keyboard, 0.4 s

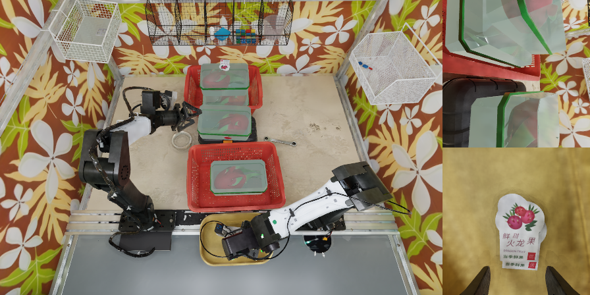R 68 850 110, -16 99 6, 30 -1 95, 52. L -112 740 556, 83 42 36, 46 -89 -3, 73. Camera 887, -1 87 49, 100 1 0

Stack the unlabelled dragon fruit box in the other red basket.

R> r1 z2 L> x1
